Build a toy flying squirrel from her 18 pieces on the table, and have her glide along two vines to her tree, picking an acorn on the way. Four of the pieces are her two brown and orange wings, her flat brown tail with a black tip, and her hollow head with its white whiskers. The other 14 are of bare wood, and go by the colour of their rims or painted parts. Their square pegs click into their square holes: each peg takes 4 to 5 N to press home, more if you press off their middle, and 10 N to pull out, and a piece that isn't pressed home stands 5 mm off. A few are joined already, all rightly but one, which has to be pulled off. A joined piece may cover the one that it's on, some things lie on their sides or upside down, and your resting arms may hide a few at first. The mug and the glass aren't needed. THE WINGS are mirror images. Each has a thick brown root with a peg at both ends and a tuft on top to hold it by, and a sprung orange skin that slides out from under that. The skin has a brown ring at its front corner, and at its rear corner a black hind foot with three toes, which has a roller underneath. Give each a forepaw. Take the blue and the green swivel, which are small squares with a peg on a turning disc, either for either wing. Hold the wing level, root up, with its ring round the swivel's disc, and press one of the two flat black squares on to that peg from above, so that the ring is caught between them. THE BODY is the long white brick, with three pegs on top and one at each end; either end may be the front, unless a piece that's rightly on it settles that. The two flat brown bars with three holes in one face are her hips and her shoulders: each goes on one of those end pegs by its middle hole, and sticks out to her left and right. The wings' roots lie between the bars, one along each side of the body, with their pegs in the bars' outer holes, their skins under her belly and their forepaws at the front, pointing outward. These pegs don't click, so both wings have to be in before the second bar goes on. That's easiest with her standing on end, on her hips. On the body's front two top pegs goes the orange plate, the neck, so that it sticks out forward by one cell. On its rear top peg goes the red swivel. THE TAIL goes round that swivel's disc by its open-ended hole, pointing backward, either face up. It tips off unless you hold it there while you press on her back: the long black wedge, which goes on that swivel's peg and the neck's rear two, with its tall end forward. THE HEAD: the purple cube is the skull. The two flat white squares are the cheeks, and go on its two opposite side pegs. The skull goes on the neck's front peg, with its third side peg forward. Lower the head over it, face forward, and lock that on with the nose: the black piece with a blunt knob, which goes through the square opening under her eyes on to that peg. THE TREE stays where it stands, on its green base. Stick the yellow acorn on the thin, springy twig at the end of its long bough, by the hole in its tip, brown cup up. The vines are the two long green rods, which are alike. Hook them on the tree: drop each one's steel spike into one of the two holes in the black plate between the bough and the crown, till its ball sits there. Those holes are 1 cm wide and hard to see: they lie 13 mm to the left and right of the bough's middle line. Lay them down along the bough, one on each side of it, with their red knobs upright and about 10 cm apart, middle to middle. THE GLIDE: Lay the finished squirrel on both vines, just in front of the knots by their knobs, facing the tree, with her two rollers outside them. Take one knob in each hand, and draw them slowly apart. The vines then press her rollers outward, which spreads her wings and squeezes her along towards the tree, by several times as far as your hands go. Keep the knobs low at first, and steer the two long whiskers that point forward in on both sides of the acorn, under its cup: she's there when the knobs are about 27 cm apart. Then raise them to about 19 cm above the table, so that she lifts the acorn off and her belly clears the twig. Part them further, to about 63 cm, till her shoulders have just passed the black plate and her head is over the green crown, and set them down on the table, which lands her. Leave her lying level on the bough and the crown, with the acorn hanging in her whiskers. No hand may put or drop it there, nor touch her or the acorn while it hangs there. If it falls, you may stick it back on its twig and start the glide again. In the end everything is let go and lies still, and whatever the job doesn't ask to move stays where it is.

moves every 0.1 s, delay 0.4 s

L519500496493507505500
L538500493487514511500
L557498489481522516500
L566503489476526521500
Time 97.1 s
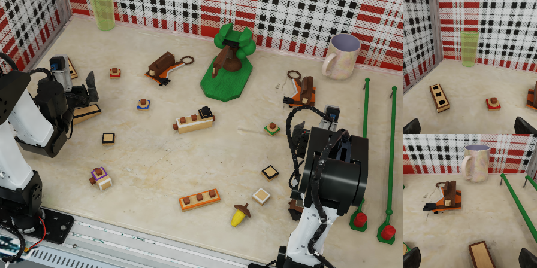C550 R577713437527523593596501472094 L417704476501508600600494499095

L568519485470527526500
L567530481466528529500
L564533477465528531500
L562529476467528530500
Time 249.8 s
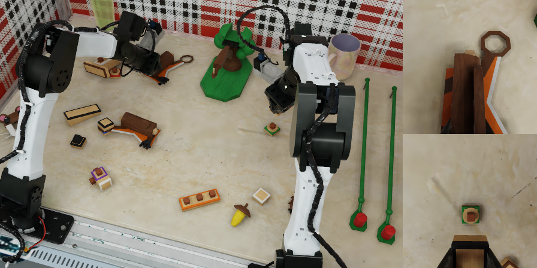C550 R550710455486596525575494565030 L467730511540577550584491447028

R502505498 L499487499
R502504499 L499477488
R503502500 L498467477
R503502500 L496463455
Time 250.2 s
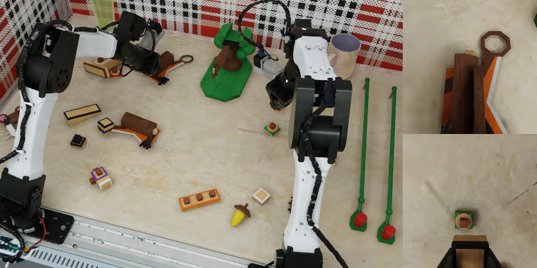C550 R550713456485597520574498567030 L467730511540577550584491447028

R502502500 L495459439503500499490
R502502499 L502459435505499498490
R502502499 L511461441508498497490
R502502499 L526466450510498496490
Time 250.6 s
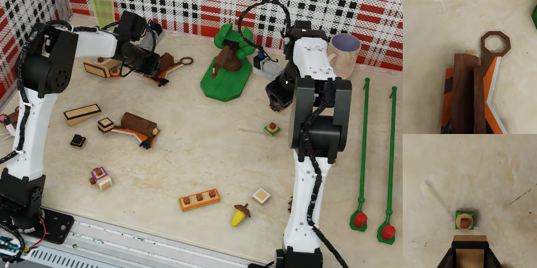C550 R550714456485597519574498567030 L467730507539579548584490447028

R502502499 L534473453510497496490
R502502499 L539477455510496496490
R502502499 L541478457510494496490
R502502499 L540477458510493495490
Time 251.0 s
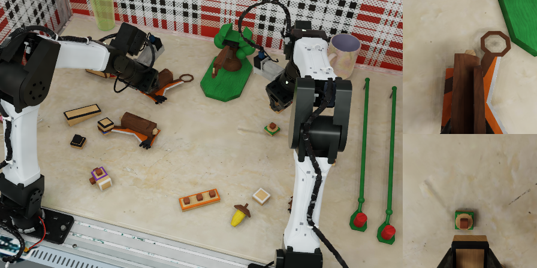C550 R550714456485597520574498567030 L469724483538581545583491445028

L540476460510492495490
L538477460510492495490
L538477460509491495490
L541478466508491495490
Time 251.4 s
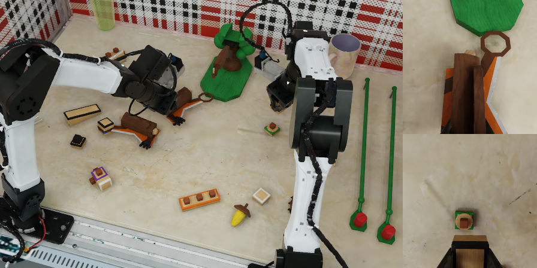C550 R551714456484597520574499567030 L484723463538580546581495442028

L546480473508491496490
L552484487507491497490
L554489495506491499490
L551493504505491499490
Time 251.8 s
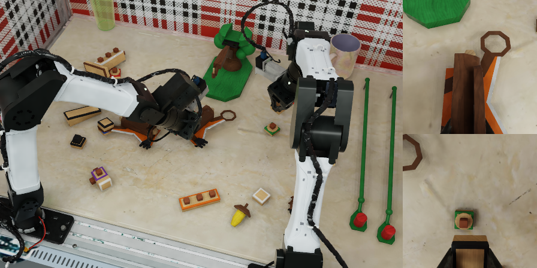C550 R551714456483597520574499568030 L499722444539577550580497441028

L546495508504492500490
L524501510504493500490
L507505510503494501490
L494502508503495501490
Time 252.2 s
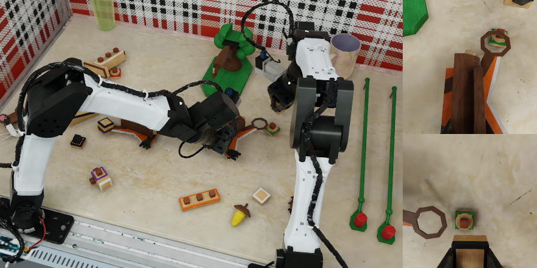C550 R551714456483597520573499568030 L520720435541574553581497442028

L494497508503496501490
L495494508504497500490
L495494507504497500490
L495494507503497500490
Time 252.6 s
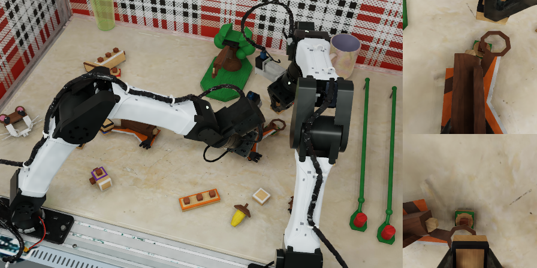C550 R551714456483597520573499568030 L530723436539574555583497445028

L495494507503497500490
L495494507503497500490
L495494507503497500490
L495494507503497500490
L495494507503497500490
L496495506503498500490
L497495505
L498496503
L499496502
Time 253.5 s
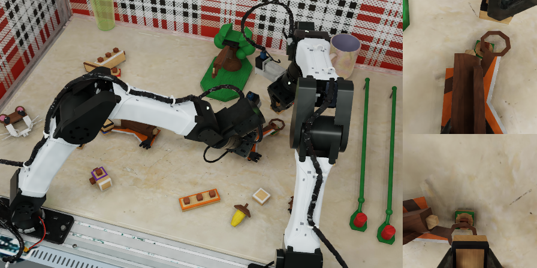C550 R551714456483597520573499568030 L530723437538573556584498446028

L499496502
L499496502
L499496502
L499496501
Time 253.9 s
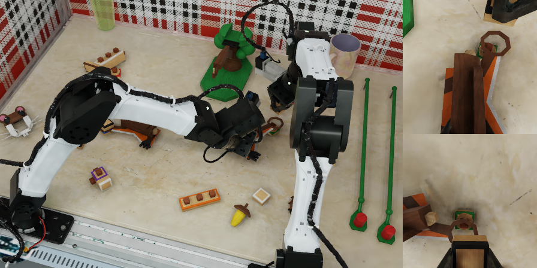C550 R551714456483597519573499568030 L529723437537573558585499447028

L500495501
L500495501
L501494501
L501494501
L501494501
L501494501
L501494502
L500495502
L500496502
L499499503500500500490
L499501503
L500503504
L499506504500501500490
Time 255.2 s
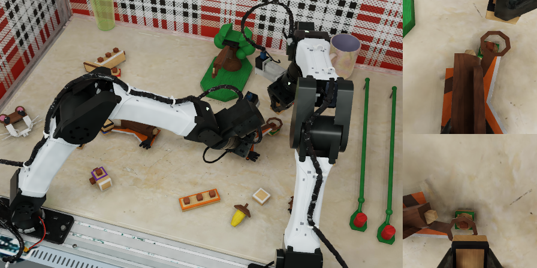C550 R551714456483597519573499568030 L529724437536573558585500447028

L500506504
L500508504
L501509504
L501509503
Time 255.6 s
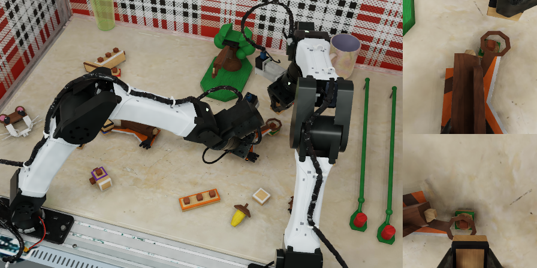C550 R551714456483597519573499568030 L528724437536573558585500447028

L501509503
L501510503
L501509503
L501509503
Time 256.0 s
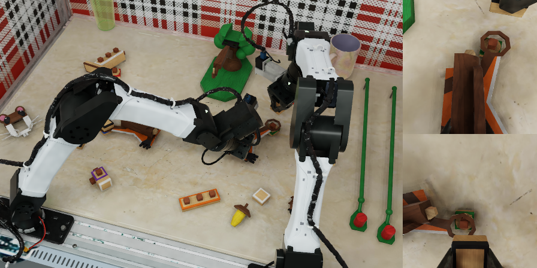C550 R551714456483597519573499568030 L528726437536573558585500447028

L501509503
L501509503
L500509503
L500509503
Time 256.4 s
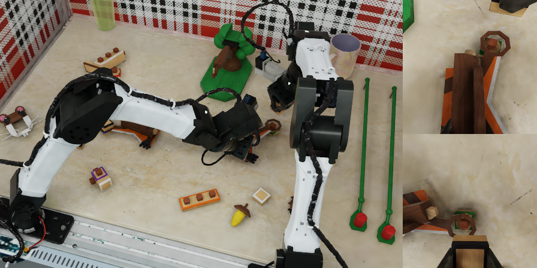C550 R551714456483597519573499568030 L528726437537572558585499447028

L500509503
L500509503
L500509503
L500508502
L500507502
L500506501
L500506501
L500506501
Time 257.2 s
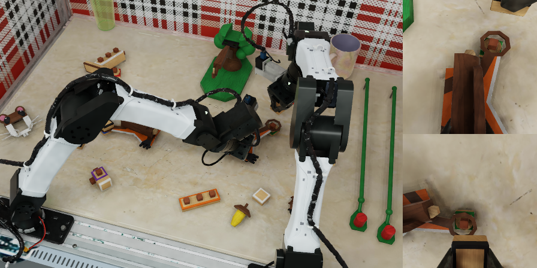C550 R551714456483597519573499568030 L528726438537572558585500447028

L500506501
L500506501
L500505501
L500504500
L501502499
L501501499
L501501499
L502501499
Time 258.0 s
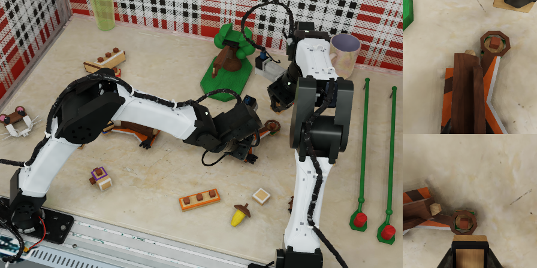C550 R551714456483597519573499568030 L528728438536573558585501447028

hold
L501501499
hold
L502500499
L502500499
L502500499
L502501499
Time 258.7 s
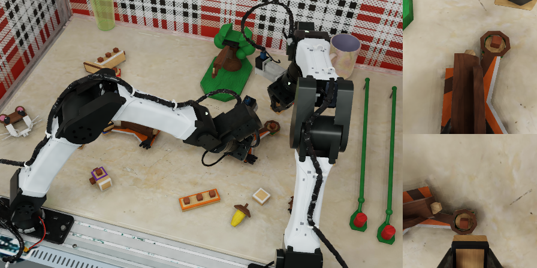C550 R551714456483597519573499568030 L528728438536573558585501447028

L502502499
L503503499
L503503499
L503503499
L502503499
L503501499
L502501499
L502501498
L502501498
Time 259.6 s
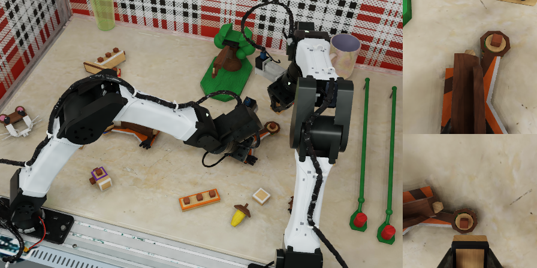C550 R551714456483597519573500568030 L528729439536573558585501447028

L502501499
L502501499
L502501498
L502501498
L502501499
L502501498
L502501498
L502501498
L502501498
L502501498
L502501499
L501501498
L501501499
L501501499
L501501499
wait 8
R499502500
R499504499 L500500500
R498511498499501499490
R497516498
R496519499500502499490
R496518500
